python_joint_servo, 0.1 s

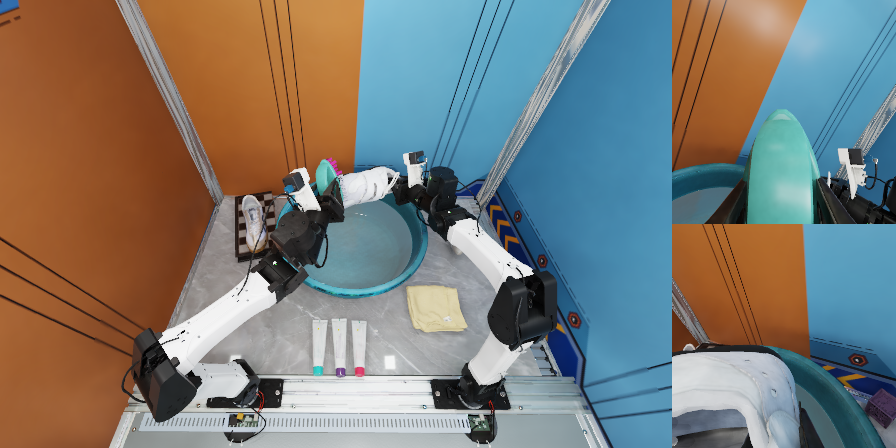R joints 16 100 88 1 -16 6, 519 -112 317, 83 51 -21, 49 -86 -16, 22. L joints -43 72 69 19 -28 -21, 359 79 446, 95 -25 18, -31 -85 43, 43. Camera -124 57 882, 64 1 -77, 1 -100 0
right.servo_j([0.273, 1.746, 1.528, 0.018, -0.275, 0.097])
right.gripper.move(0.022)
left.servo_j([-0.754, 1.265, 1.205, 0.327, -0.483, -0.368])
left.gripper.move(0.043)

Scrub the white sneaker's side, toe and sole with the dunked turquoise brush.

right.servo_j([0.263, 1.765, 1.511, 0.091, -0.333, 0.086])
right.gripper.move(0.000)
left.servo_j([-0.740, 1.175, 1.179, 0.239, -0.440, -0.417])
left.gripper.move(0.000)
